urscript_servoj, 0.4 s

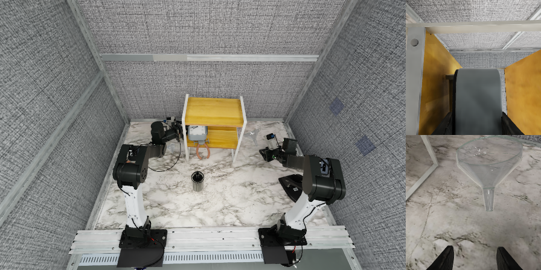R joints -12 102 48 11 -27 -23, 435 -319 73, 73 30 -62, 38 -92 0, 45. L joints -6 117 66 50 52 -88, 500 116 207, 53 -85 -1, -1 -2 100, 46. Camera -135 58 882, 65 -2 -76, -1 -100 1
servoj([-0.2110, 1.7857, 0.8330, 0.1879, -0.4664, -0.3973]) # right
rq_move(131) # right
servoj([-0.1101, 2.0495, 1.1434, 0.8794, 0.9000, -1.5375]) # left
rq_move(129) # left

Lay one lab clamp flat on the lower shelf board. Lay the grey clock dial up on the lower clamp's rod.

servoj([-0.2526, 1.8602, 0.9121, 0.2324, -0.5684, -0.4224]) # right
rq_move(130) # right
servoj([-0.1101, 2.0495, 1.1434, 0.8803, 0.9000, -1.5379]) # left
rq_move(255) # left
